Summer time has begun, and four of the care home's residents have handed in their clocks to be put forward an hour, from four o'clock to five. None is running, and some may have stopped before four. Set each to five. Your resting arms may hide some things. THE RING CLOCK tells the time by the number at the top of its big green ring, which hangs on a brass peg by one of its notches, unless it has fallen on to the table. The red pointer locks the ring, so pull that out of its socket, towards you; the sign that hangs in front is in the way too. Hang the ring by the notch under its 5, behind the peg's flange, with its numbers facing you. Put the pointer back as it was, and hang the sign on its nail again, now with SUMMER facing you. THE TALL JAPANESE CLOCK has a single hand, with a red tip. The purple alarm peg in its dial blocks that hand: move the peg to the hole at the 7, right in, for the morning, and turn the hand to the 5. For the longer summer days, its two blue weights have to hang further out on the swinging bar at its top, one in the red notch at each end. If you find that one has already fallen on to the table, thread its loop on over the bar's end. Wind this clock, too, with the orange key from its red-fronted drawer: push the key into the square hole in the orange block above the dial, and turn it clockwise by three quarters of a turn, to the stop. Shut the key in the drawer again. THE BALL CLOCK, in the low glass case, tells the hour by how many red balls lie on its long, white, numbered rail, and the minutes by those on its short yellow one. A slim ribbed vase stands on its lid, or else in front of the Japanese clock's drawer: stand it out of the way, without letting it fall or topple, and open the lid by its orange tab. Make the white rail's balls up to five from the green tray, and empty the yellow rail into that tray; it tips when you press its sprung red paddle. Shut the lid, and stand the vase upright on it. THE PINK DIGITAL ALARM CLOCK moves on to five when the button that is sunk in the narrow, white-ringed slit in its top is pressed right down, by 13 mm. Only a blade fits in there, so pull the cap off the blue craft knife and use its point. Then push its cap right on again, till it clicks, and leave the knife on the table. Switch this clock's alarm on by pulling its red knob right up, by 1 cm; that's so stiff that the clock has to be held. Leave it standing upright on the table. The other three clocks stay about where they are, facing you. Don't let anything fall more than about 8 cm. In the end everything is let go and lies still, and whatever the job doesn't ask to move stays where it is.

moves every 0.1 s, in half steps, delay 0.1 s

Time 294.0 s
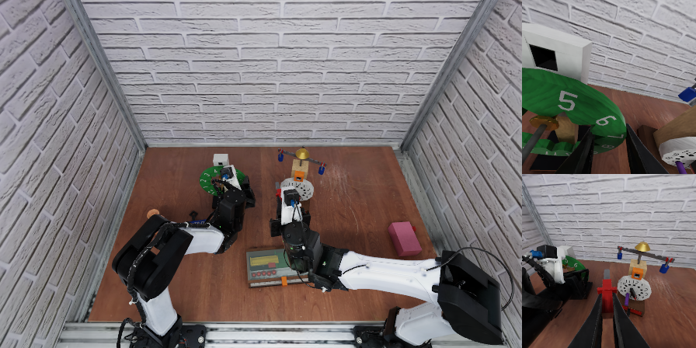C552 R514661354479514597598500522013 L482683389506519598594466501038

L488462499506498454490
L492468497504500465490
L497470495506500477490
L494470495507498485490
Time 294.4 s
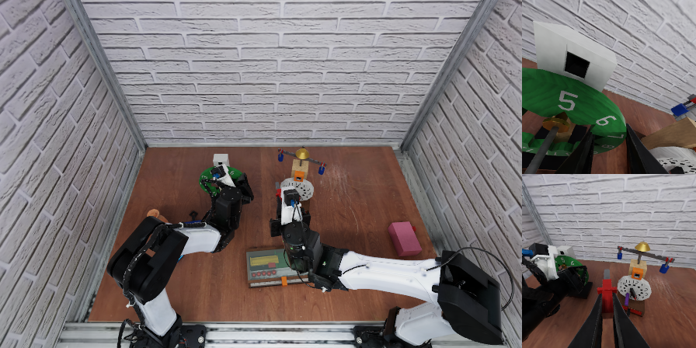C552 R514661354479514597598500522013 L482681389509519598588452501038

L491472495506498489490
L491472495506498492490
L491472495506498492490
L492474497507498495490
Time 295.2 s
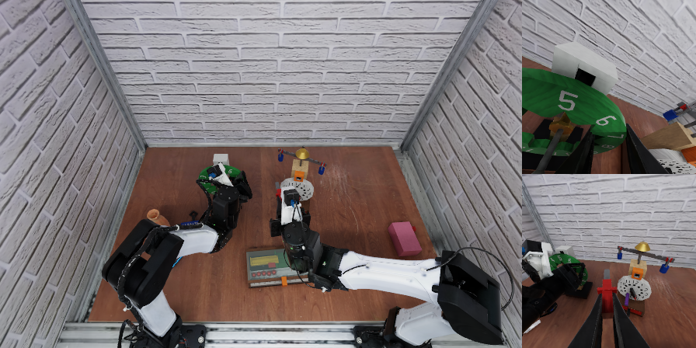C552 R514661354479514597598500522013 L481679388509517598585448501038

L502494501
L500496500
hold
hold
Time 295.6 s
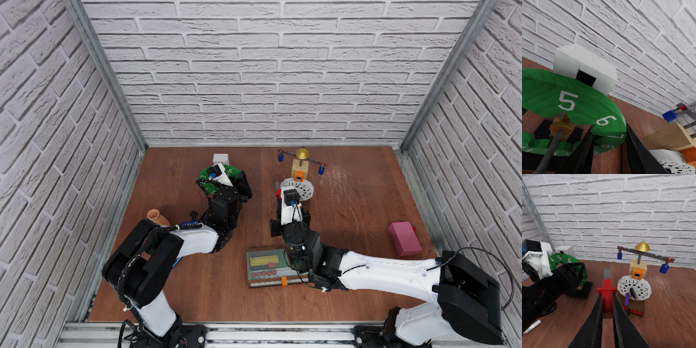C552 R514661354479514597598500522013 L481678388509516598585447501038

hold
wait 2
L503504500500502503490
L506508499499504504490
L506510499499504507490
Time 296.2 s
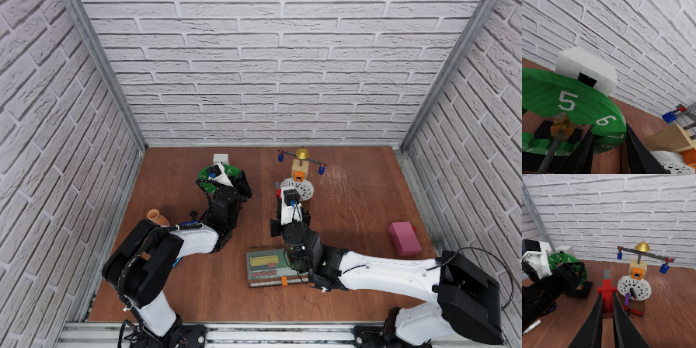C552 R514661354479514597598500522013 L480678388508515599585447501038

L507512501499506507490
L507512501499506507490
L507514501498506506490
L509518502496504505490
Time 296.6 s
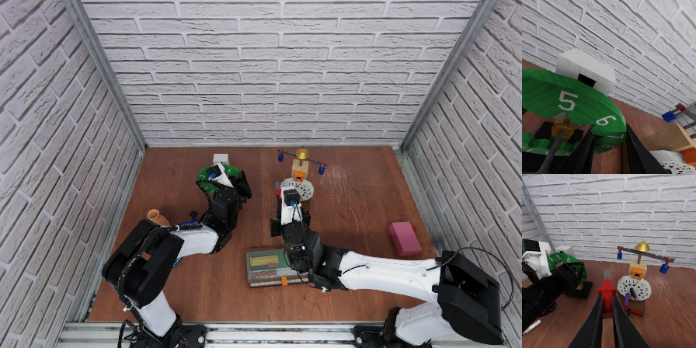C552 R514661354479514597598500522013 L480677388508514599586448500038

L509524502496504505490
L509528502496504505490
L506534502496504505490
L506538502496504505490
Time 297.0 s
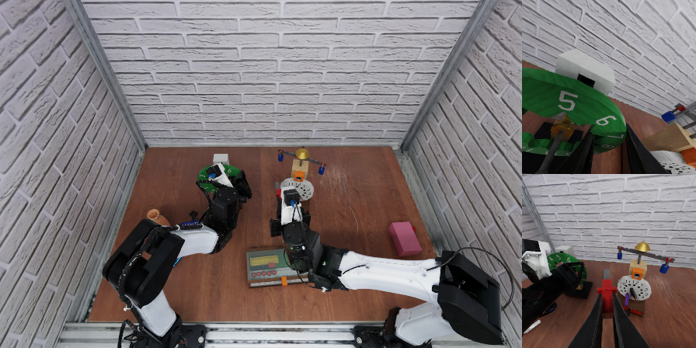C552 R514661354479514597598500522013 L480678388508514599586448500038

L507538501496504505490
L509530502496504505490
L507530501493504505490
L506530499493504505490
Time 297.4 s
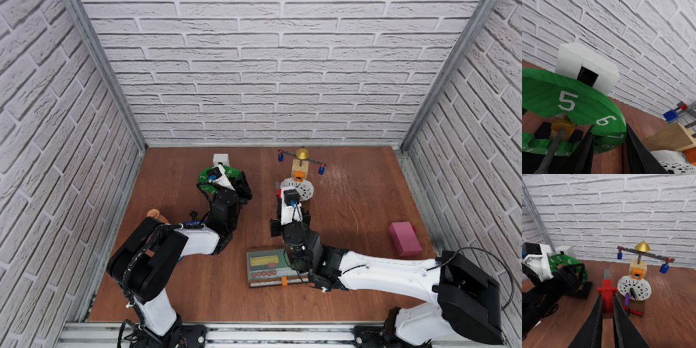C552 R514661354479514597598500522013 L481679388509513599585448499038

L506528499493504505490
L507528501493504505514
L507528501493504505513
L504526501493504505510
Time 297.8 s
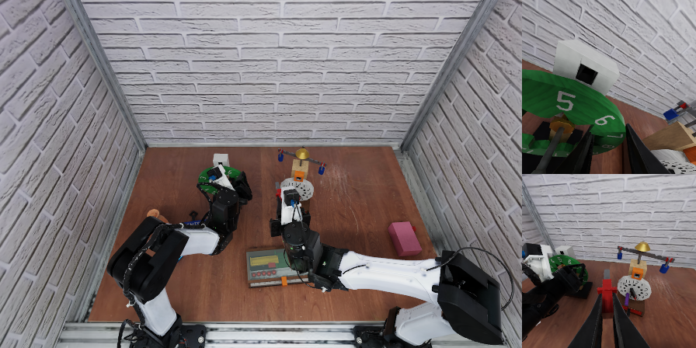C552 R514661354479514597598500522013 L482679388511512599585448497050

L499530502491500505500
L497524500493500505500
L497514500
L496502482
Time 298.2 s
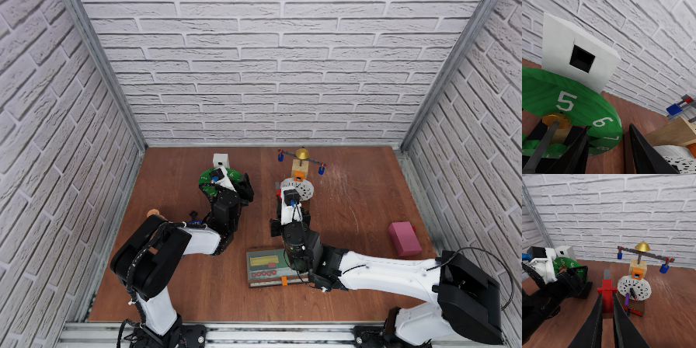C552 R514661354479514597598500522013 L482682388510515598586450499050

L496496469
L497490462
L498472473
L503460477507500495500
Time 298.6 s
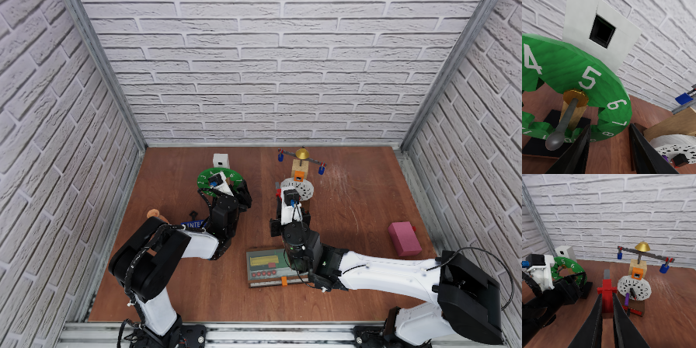C552 R514661354479514597598500522013 L480686384510519598588452500050

L505464478507500495500
L504470475505500497500
L504472475505498497500
L503474477505498497500
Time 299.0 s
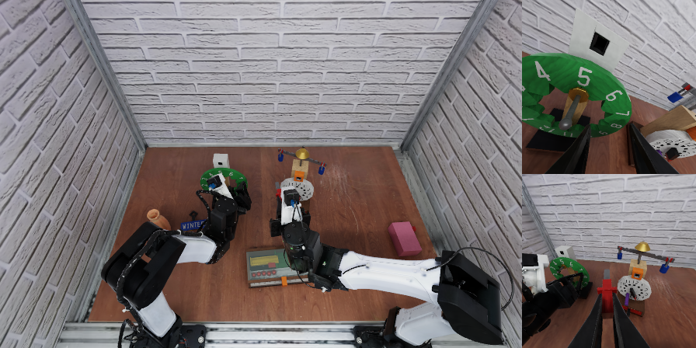C552 R514661354479514597598500522013 L480685381511519598588452500050

L500472477507498495500
L500472480507498495500
L501472486507498495500
L505470491507500495500
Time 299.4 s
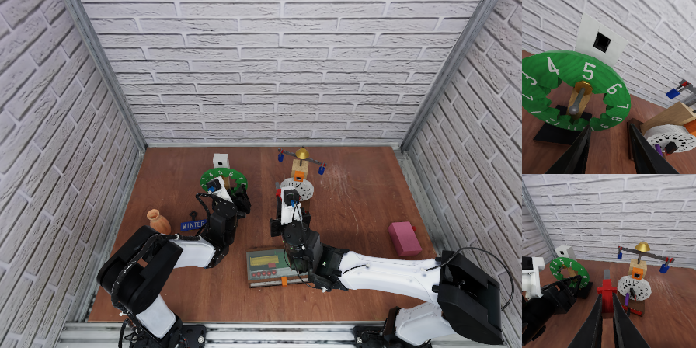C552 R514661354479514597598500522013 L480685379510519598588452500050

L505472494507500495500
L504474495507500495500
L504474495507500495500
L504474495507500495500
L504476495505500494500
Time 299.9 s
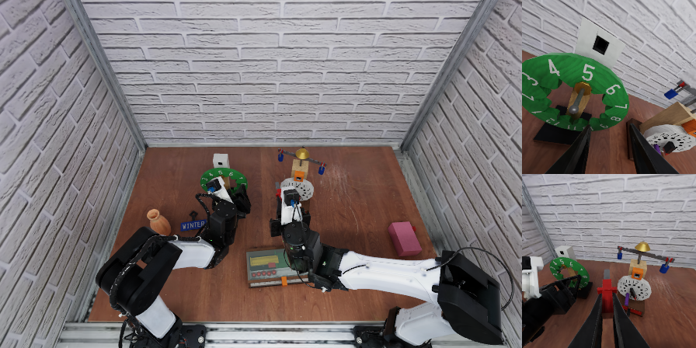C552 R514661354479514597598500522013 L480683379510517598588452499050

L502484497
L501494498
hold
hold
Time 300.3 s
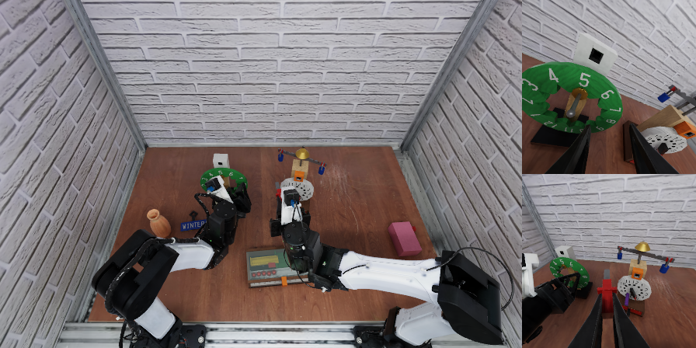C552 R514661354479514597598500522013 L480681378510516598587450499050

hold
L496500479499502502500
L492498455499504504500
L482502452494514513500
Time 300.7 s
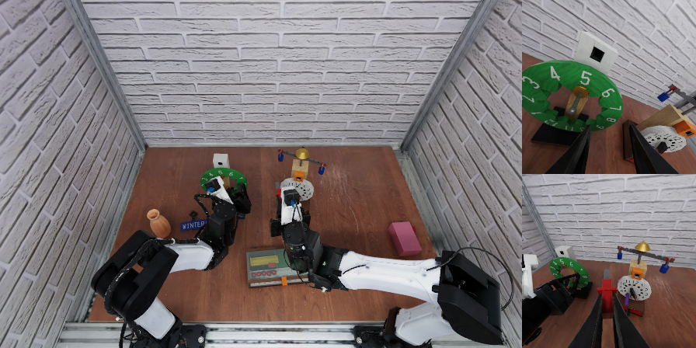C552 R514661354479514597598500522013 L480682375511516598587450498050

L476504463491522521500
L473516479485530532500
L472534483480538538500
L476546481477544543500
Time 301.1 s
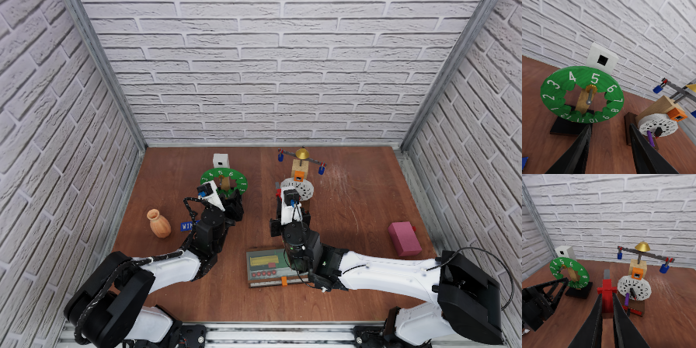C552 R514661354479514597598500522013 L474679371518520596590458492050

L482550478475548544500
L485550473474550546500
L487548472475552544500
L488542473475554541500
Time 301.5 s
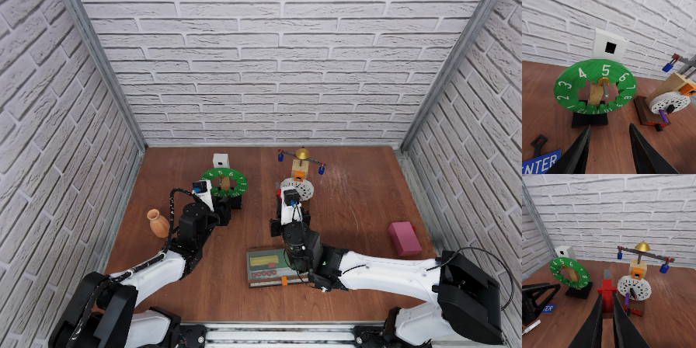C552 R514661354479514597598500522013 L468685368529536589594474480050

L487530477478554541500
L488522480480554538500
L487520477480554538500
L483524476480554538500
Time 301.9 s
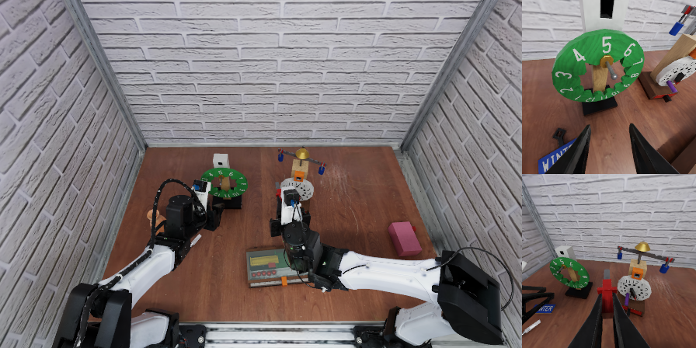C552 R514661354479514597598500522013 L463689366537551577592488463050

L483528476479554537500
L479534478476554537500
L477538477476554537500
L476536479477554535500
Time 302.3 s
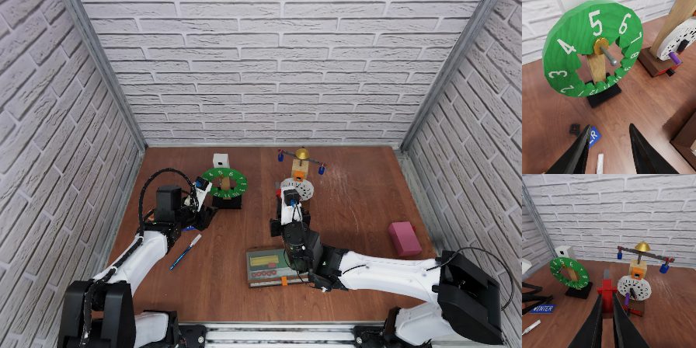C552 R514661354479514597598500522013 L458692366541566563584501445050

L475534477476552534500
R473504509500504500490 L478530480476548530500
R444506517500508500490 L480526480480542525500
R421510522500512500490 L482524481483538522500
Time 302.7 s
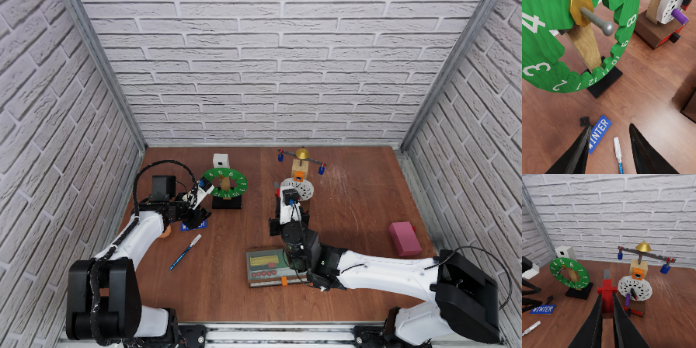C552 R510661356480514597598500520013 L453695365540578548570508429050

R444508512500510500490 L486520482486528514500
R453506511500512500490 L483518489486526514500
R452506516500514500490 L478516493485526516500
R431510522500516500490 L472516496484528520500
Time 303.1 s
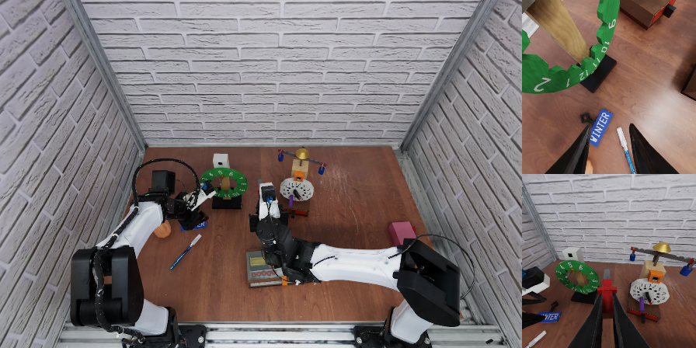C552 R498661359484513598599502516013 L452698364538584539559510420050

R450518512498512496490 L478514495486520514500
R453524511495512493490 L477518490485522516500
R449520513495514493490 L476520491484522518500
R431518520497514495490 L471520495482526519500
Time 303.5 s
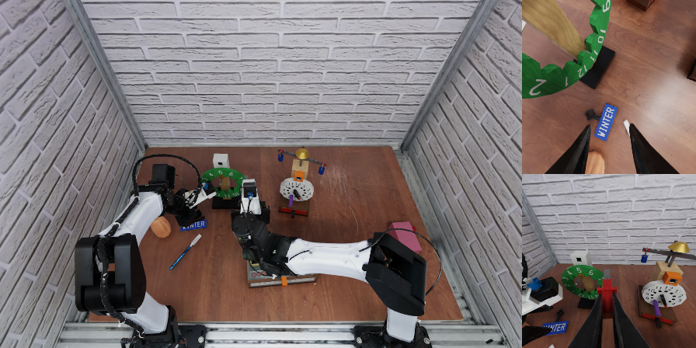C552 R487662363488512599599503511013 L449699365534589531549512414050

R451524510496510492490 L477518494486520514500
R453532508494512488490 L476518491483520515500
R447530512494514488490 L473518492482522516500
R430524518496516492490 L470520496481526521500
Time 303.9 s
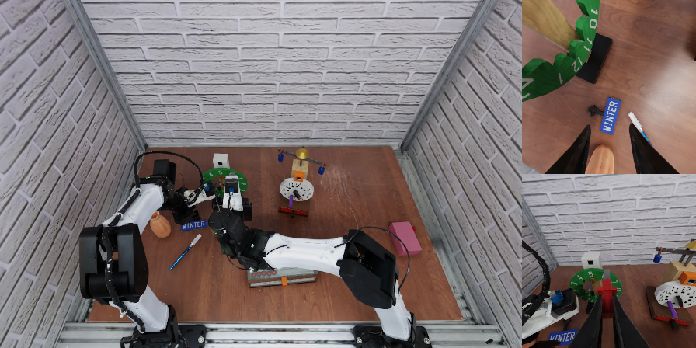C552 R476663366493512599600505506013 L446701366528593525540513409050

R446530516496512489490 L464524494477530525500
R466534514494510485490 L459528491475536529500
R489532527494508485490 L456528491472540532500
R500522538496506486490 L457530489471540533500
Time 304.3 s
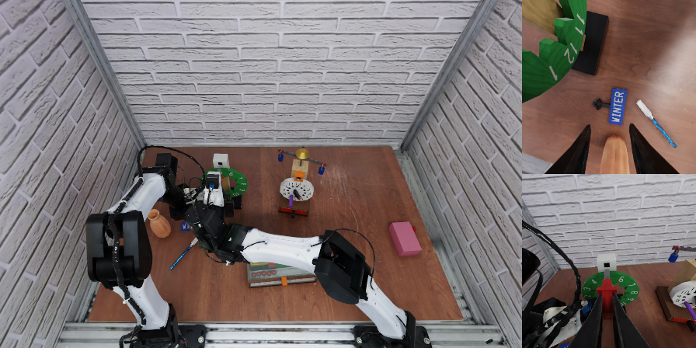C552 R466664369496513599600505503013 L440703369516597516524512404050

R507522533496504489490 L468524482476530524500
R511522524496504489490 L472524481475530521500
R507522513496502489490 L476524479475528521500
R500522503496500489490 L481522485479524517500
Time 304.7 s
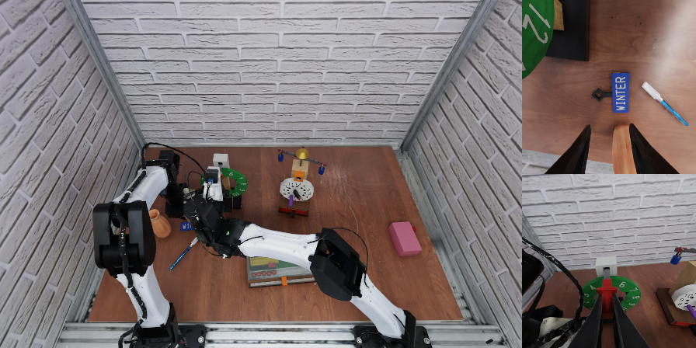C552 R468664373499513599600505500013 L435706369504600508510507401050

R499522502496500489490 L488526483481518511500
R499522502496498489490 L493526479483512505500
R499520502497498490490 L496528482486508502500
R500514500498498493490 L500530484484506500500
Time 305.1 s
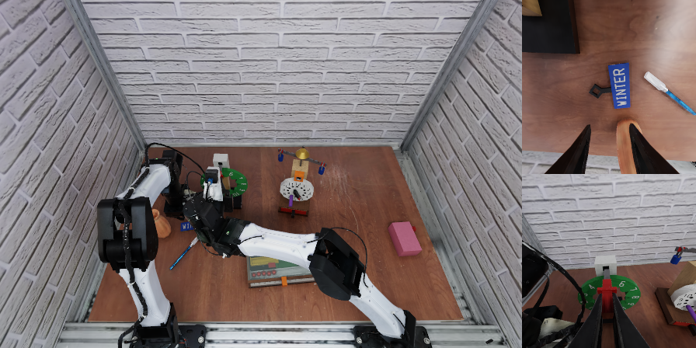C552 R467666373499514599600502500013 L433708369499600505504505400050

R498508499 L501536483486506499500
R500508500 L502538484486506499500
R500508500 L502530484488506499500
R500506500 L505526484488504499500
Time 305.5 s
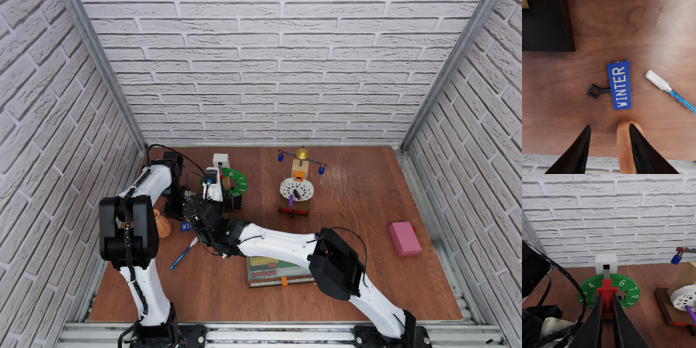C552 R467666373499514599600501501013 L433710370497600504503504400050

R500506500 L506522482487504497500
R501506498 L505520481487504497500
R501504498 L505520481487504497500
L505520481487504497500
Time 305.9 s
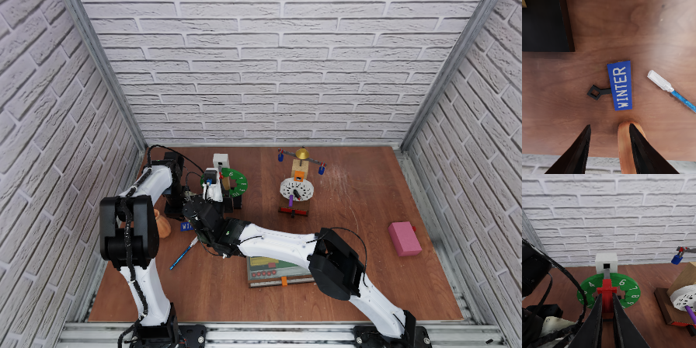C552 R467667373499515599600500501013 L433710370497600504502504400050

L504518482488502496500
L504510485491502495500
L504504488494500498500
L503500492
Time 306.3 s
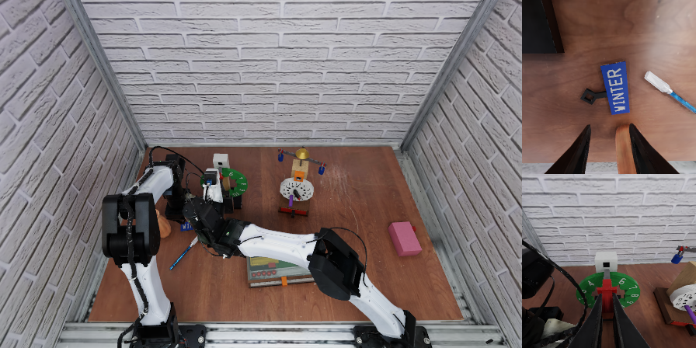C552 R467667373499515599600499501013 L433713368497600500501500400050

L504498495
hold
hold
hold
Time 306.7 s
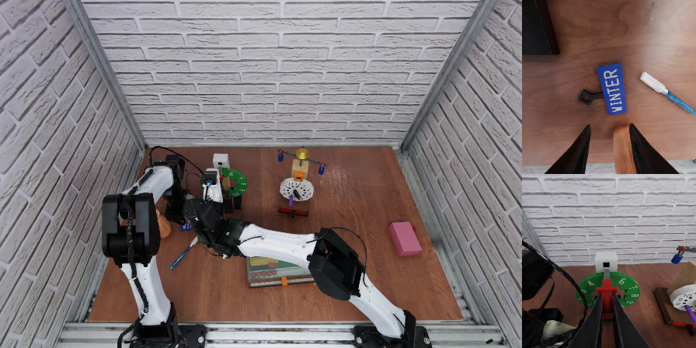C552 R467667373499515599600499501013 L433713367498600498501498400050

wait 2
R499498507
R500498513
R498496516
R499498514
R497496513
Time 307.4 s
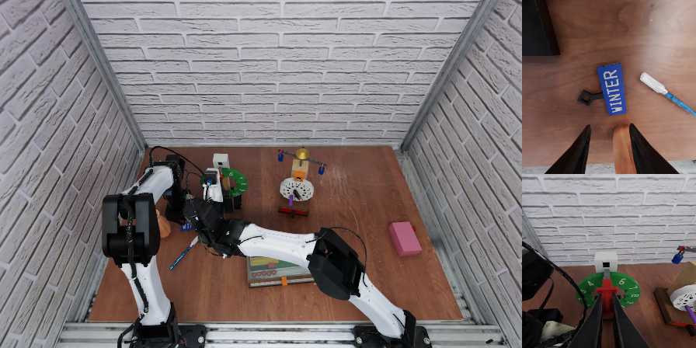C552 R468668374499515599600499501013 L433713367498600498501498400050

R498492509
R495492506
R495492506
R498492506
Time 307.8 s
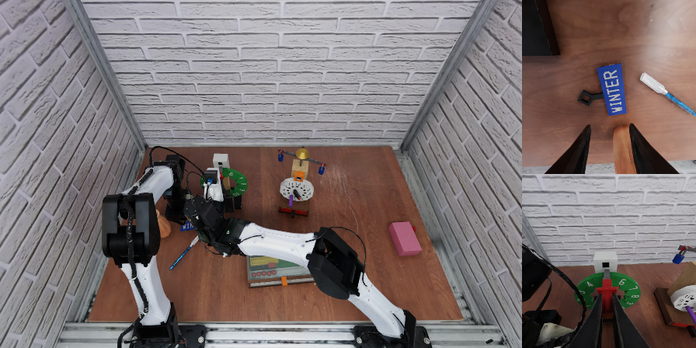C552 R467668374499515599600500501013 L433713367498600498501498400050

R499494504
R499496504
R500496503
hold
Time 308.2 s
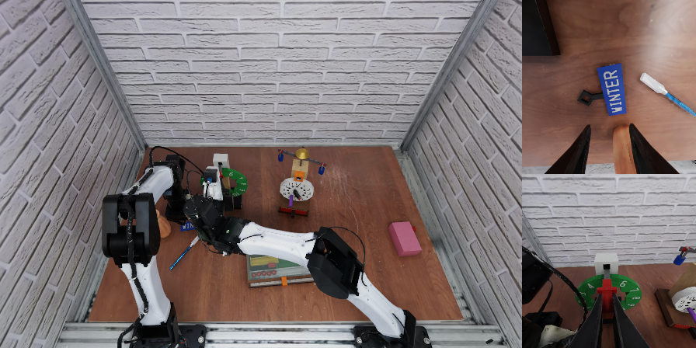C552 R467667375499515599600500501013 L433713367498600498501498400050

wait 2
R500498500
R500496500
R500494503
R500494503
R500494503
hold
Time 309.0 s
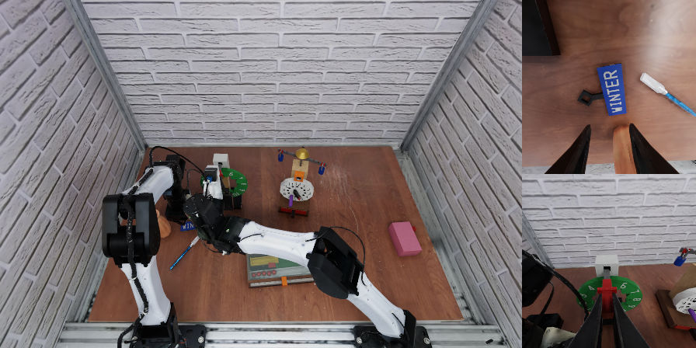C552 R467666375499514599600501501013 L433713367498600498501498400050

R500500503
R501500506
R501500508
R501502511
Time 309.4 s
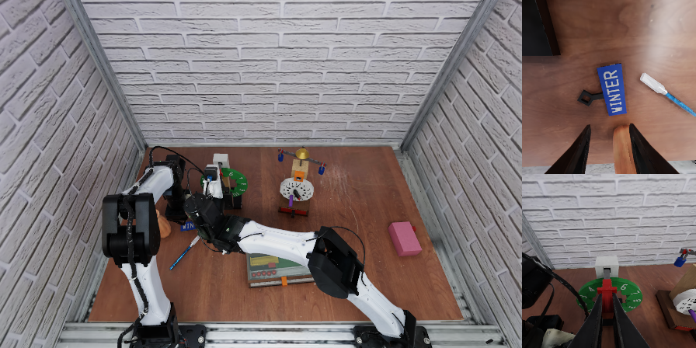C552 R467666376499514599600501501013 L433713367498600498501498400050

R500504510
R501504511
R501502508
R502500504
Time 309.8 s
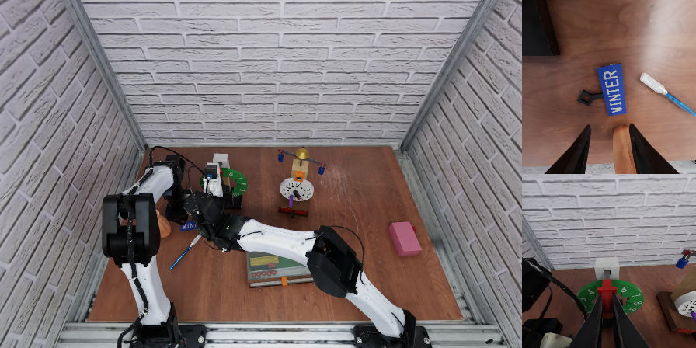C552 R467666378499514599600501501013 L433713367498600498501498400050

hold
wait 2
R499500504
R499500507
R500500513
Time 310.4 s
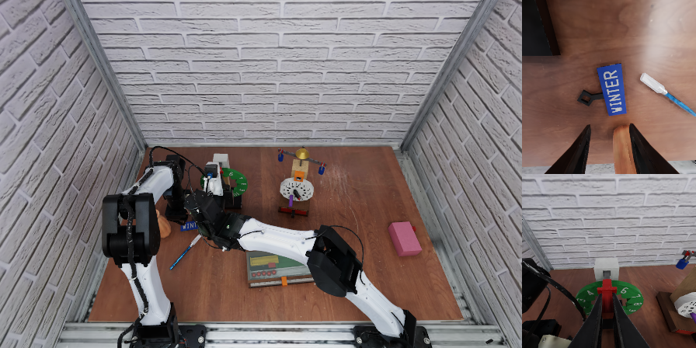C552 R467666378499515599600500501013 L433713367498600498501498400050

R502500514
R502500514
R500500513
R500500513
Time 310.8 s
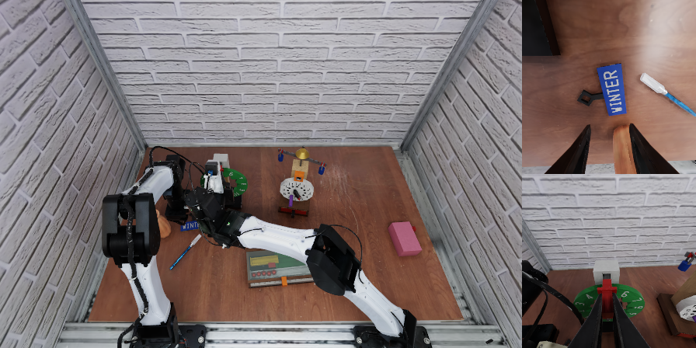C552 R467666380499515599600500501013 L433713367498600498501498400050

R499502514
R499502514
R499502514
R501500508
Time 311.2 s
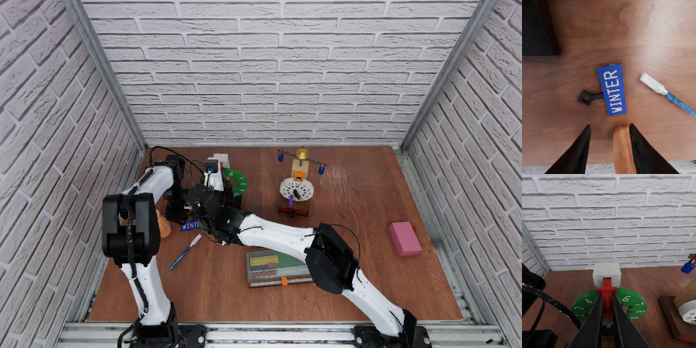C552 R467666382499515599600500501013 L433713367498600498501499400050

R499502504
R500502503
hold
L501512496500492500500
L503522490501482498500
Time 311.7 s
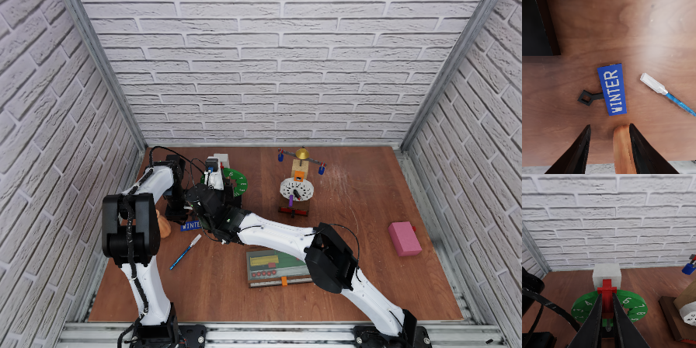C552 R467666383499515599600500501013 L433713367498600499501499400050

L505532484500476500500
L507532488503472500500
L506520499504478501500
L502518507506484499500
